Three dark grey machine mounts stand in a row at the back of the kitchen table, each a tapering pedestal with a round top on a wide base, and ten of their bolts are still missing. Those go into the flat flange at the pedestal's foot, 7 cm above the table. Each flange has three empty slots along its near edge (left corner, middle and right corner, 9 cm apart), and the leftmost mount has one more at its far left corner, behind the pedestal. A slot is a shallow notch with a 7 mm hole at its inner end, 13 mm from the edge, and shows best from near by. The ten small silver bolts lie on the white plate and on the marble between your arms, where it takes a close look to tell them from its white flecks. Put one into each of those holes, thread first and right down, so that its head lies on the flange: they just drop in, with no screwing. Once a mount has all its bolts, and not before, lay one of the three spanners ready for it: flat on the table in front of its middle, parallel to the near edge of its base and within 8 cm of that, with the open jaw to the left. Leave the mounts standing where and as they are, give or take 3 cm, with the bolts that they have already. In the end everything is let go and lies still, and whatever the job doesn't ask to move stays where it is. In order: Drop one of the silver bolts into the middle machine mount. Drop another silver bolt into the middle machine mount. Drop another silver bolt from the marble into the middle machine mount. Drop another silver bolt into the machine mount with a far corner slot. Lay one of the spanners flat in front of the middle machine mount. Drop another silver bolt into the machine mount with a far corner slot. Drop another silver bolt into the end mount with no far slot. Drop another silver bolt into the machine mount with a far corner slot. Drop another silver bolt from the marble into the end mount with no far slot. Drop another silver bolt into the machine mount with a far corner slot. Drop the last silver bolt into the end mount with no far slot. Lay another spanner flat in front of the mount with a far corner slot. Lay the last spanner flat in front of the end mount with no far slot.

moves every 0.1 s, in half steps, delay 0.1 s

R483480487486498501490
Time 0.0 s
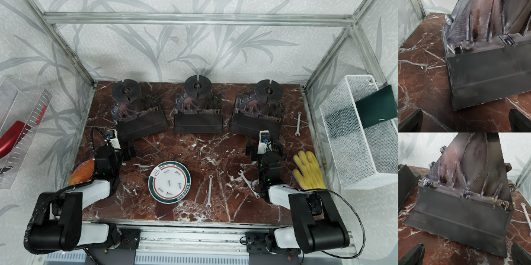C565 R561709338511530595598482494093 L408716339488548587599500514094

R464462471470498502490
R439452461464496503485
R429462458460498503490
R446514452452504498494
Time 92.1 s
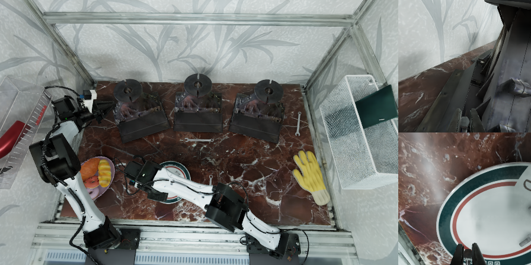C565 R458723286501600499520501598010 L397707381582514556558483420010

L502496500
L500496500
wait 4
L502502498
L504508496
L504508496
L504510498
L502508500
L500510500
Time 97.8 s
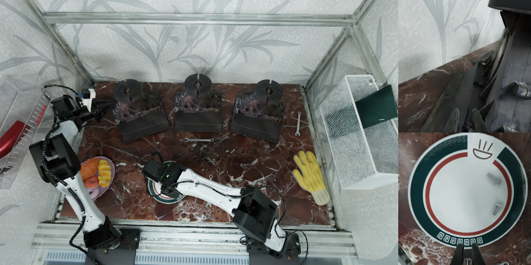C565 R472715295488598519538487592010 L396707382581514557559480422014

R528462578532522532491 L482460501506480506500
R534458575530520530491 L482458497508478507500
R536450581532520532491 L480460494507478509500
R539446589533520535491 L481462493507478509500
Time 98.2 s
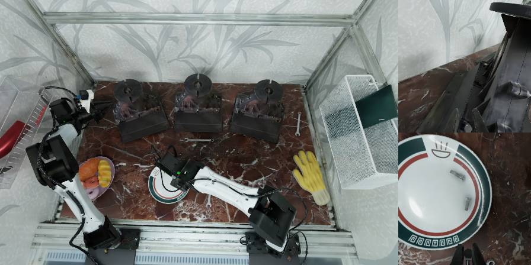C565 R479713303481594530548482586010 L394704380577515563564482426014

R543450588534520533491 L479464488508478507500
R545450588534518531491 L480466476507476509500
R543450588536518531491 L480468468507476509500
R545450588536516531491 L481468460507476511500
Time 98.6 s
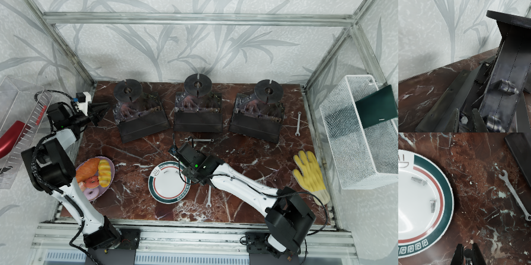C565 R489711314476588542560479578010 L393703375571516569570483431014

R529454568530512526491 L484468477509480509500
R529452570530510526491 L492478467505484512500
R531452573532510527491 L503490454501486516500
R542454577532512529491 L511502435497486518500
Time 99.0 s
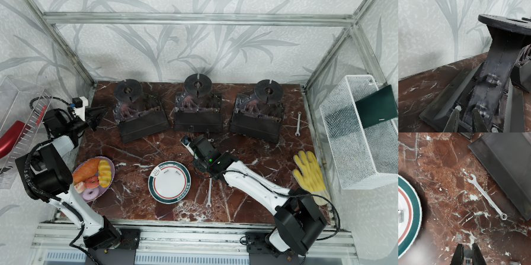C565 R496709323473581552567477571010 L392701369566517573575485435014

R531454563528510524491 L506498452499488516500
R529450564530510526491 L517508455494492520504
R531448567532510529491 L530522454486498523500
R543450573534510531491 L547536439480500525500
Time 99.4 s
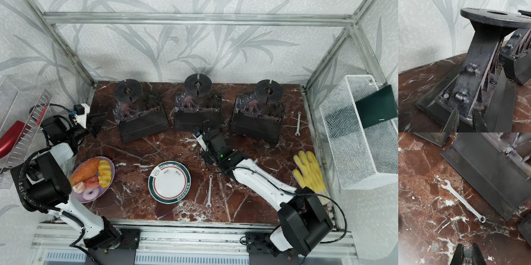C565 R503708332472575560574477563010 L395701360563524574578489438017

R531452561530508524491 L538528455484500521500
R531448563532508525491 L549532458480506523500
R529446566536508527491 L555536458476508524500
R537450571536510529491 L562538453474510526500
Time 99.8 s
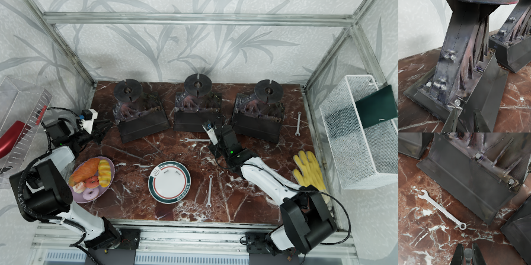C565 R511706340471567569580478555010 L401704354563535570576491436017

R552454578536514529491 L570536447472512528500
R550458580538514529491 L570538445470514530500
R539470569534512527491 L560538448470512528500
R539476567534512527491 L562538447468512532500
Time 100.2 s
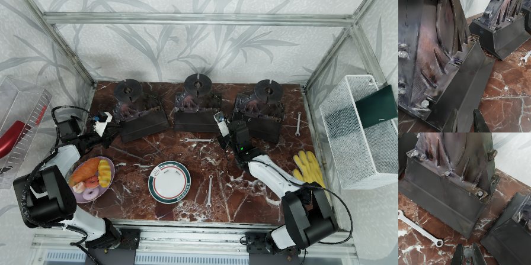C565 R521703351473555579587479544010 L413707348564550559571493430017

R543472569536514529491 L564536445467512538500
R532468557532512527491 L550526456473510532500
R536468557534514527491 L550520456475508536505
R536468557536514529491 L550520456475506540505
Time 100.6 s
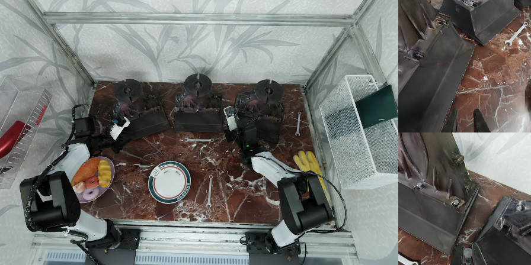C565 R528704360476545586592483534010 L424711341561565546566492425019

R527470546532510525491 L535514465481504537500
R529474542532512525491 L545510463481504539500
R531468542534514525491 L545512463479500543500
R525468534533512521491 L532508470481496537500
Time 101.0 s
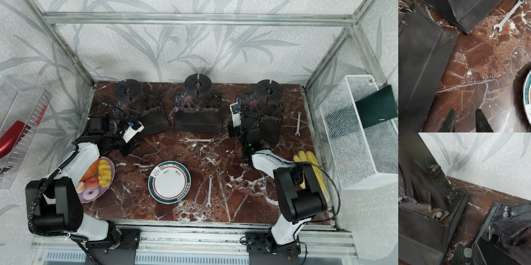C565 R532705367478535591596489527010 L433714336551579535562495421021

R526474532531512520491 L541508463481496537500
R526468530533514521491 L539508457481494539500
R524468526533514521491 L535506461481492539500
R526470524529514516491 L542504453481496539500
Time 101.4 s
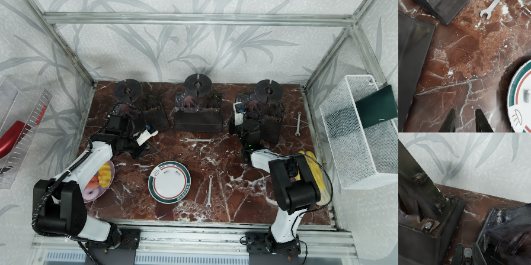C565 R534707370481527594597494522010 L444716330539589525558498419021

R526466522527512514491 L536506449479496541500
R527464520525510512491 L524512450479494537500
R525466518523508510491 L524520444475496538505
R521466518519506509491 L517528441473498538505
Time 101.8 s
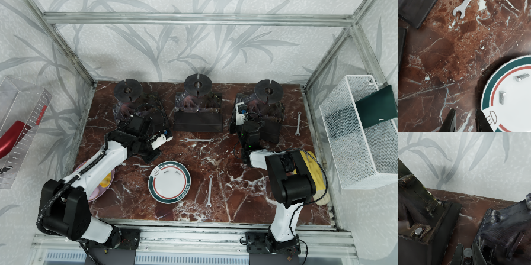C565 R536708372483523596598496518010 L453714323527595518555500416023

R519466515519504507491 L512528445473498538500
R515464513517504507491 L501522458480496531500
R513468511518504505491 L497522466484496529500
R511470511516502505491 L496522472488496527500
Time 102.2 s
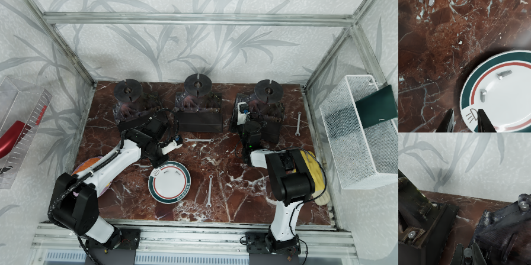C565 R537708373484521596598497517010 L457717317516598507553498415026

R511470511516502505491 L498524474488498525500
R511470509516502505491 L500522476490498523500
R511470509516502505491 L498518480490498521500
R509470509516502505491 L495516482492498521500
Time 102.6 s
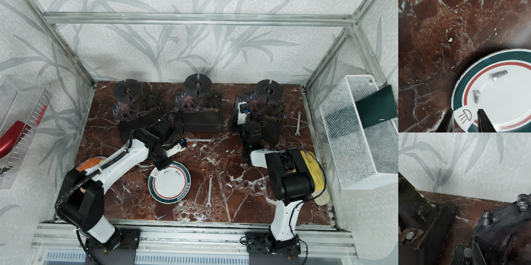C565 R538708373484521597599497517010 L460719315510599503552498415026

R509470509514502505491 L497516482493498519500
R509472509514502505491 L496518480493498519500
R506476506512500503491 L493516483494498520500
R502482504508500503491 L491512487497498518500
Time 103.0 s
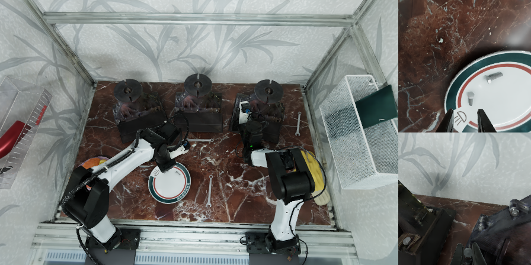C565 R539706375485516598599498515010 L462721313506600500552497414026

R500492500 L487508491497496514500
L486506493497496512500
L486506495497496512500
L486506495499498512500
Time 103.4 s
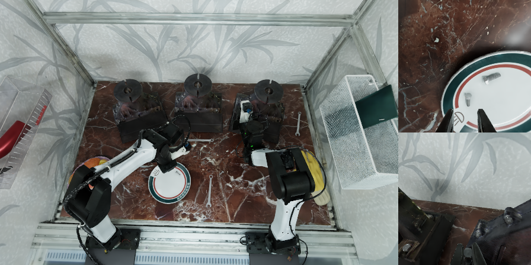C565 R539704375485514598599498515010 L462721313504600500552498415026

L486506495499498510500
L490506493499500508500
L494504494
L496504496
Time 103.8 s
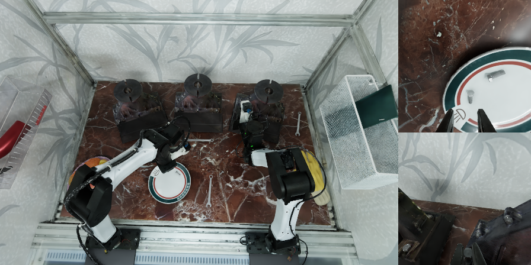C565 R539704375485514598599498515010 L460721312500600500553500415026

L498504498
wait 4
R502506500 L502516494
R506508502 L505530490
R508508503 L505538486
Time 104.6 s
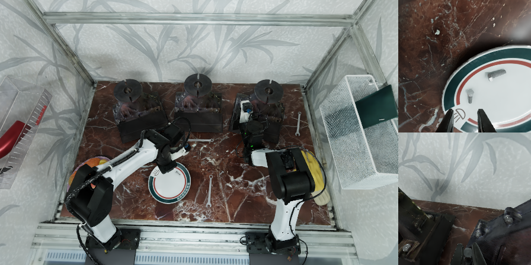C565 R539704375485514598599498515010 L460723311499600499553500415026

R508510503 L509530493
R508516503 L510524501
R504520502 L510520507
R504524502 L506522506
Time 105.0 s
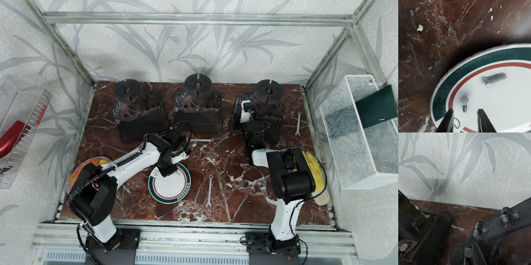C565 R540705375485514598599498515010 L460727310499600499552500415026

R504520502 L506518504
R504514502 L506518504
R504512502 L506518504
R504514502 L504520502
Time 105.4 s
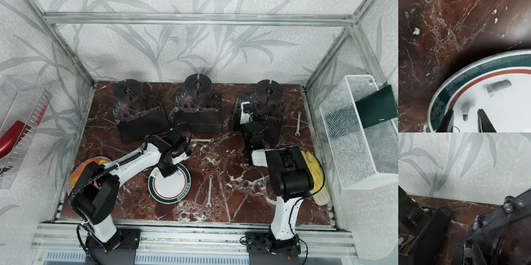C565 R540708375485516598599498515010 L460730310499600499552500415026

R504512502 L504516502
R502506502 L504510502
R502506500 L502510502
R502506500 L502510500
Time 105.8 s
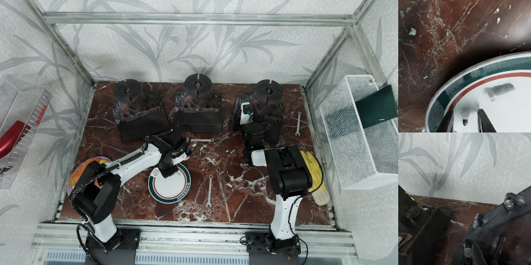C565 R541709375485515598599499515010 L460731310499600499552500415026

R502506500 L502510500
R502506500 L502510500
R502506500 L502508500
R502506500 L502508500
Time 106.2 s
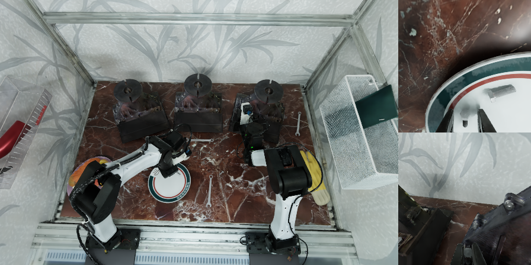C565 R541709375485514598599499515010 L460731310499600499553500415026

R502506500 L500506498
R502506500 L500504498
R502506500
R502506500 L500504498
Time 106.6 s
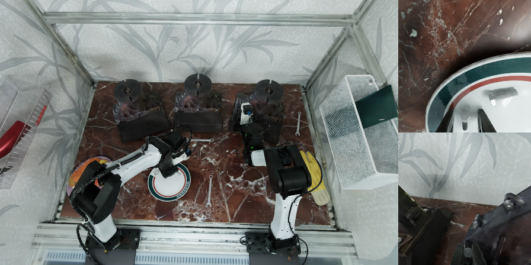C565 R541709375485513598599499516010 L460732310499600500553501415026

R502506500 L500504498
R502506500
R502506500 L500504498
R502506500 L500504498
R502506500 L500504498
R502506500
R498508500 L500506500498500500488
R496510500 L500506500498500500488
R496508502 L500506498498500500479
R494508502 L500506496496500500485
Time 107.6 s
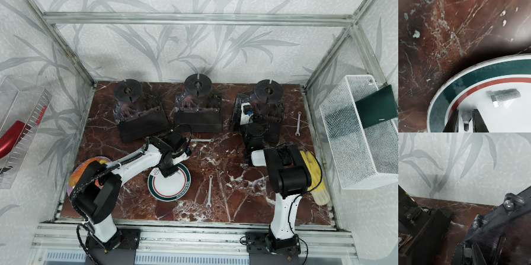C565 R541709375485513598599499516010 L460732311498600501553502415010

R494510502 L500504496496500500491
R494510502 L500504496496500500491
R498510502 L502504496496500500491
R502512504 L500504496
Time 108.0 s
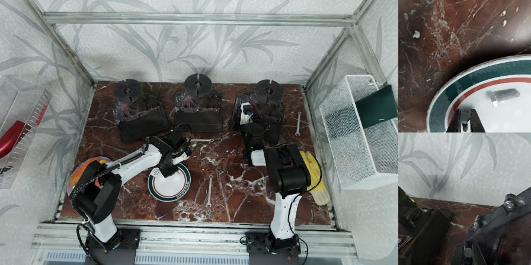C565 R540709376485512598599499516010 L460732311498600501553502415010

R504512504 L500504496
R504514504 L500504496
R504514504 L500504496
R502504504 L500504496
